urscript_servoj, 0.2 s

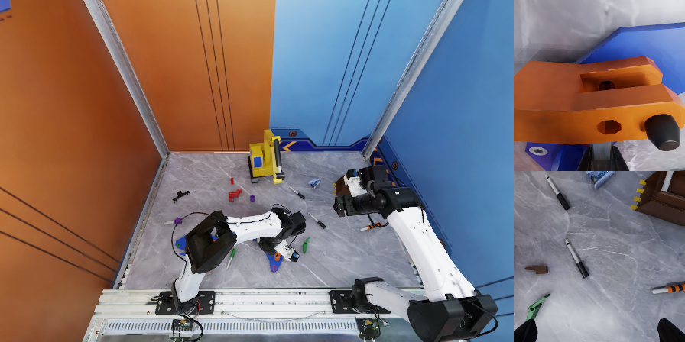R joints 6 67 70 -65 -1 -2, 266 -273 217, 46 6 -88, 14 -99 0, 91. L joints -62 115 83 -61 -10 62, 196 13 33, 13 17 -98, -83 56 -2, 16. Camera -128 55 874, 65 0 -76, 0 -100 0
servoj([0.1121, 1.1718, 1.2224, -1.1360, -0.0167, -0.0353]) # right
rq_move(11) # right
servoj([-1.0750, 2.0148, 1.4421, -1.0721, -0.1825, 1.0884]) # left
rq_move(211) # left

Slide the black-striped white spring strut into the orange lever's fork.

rq_move(9) # right
servoj([-1.1002, 2.0344, 1.4676, -1.0874, -0.1725, 1.0764]) # left
rq_move(255) # left
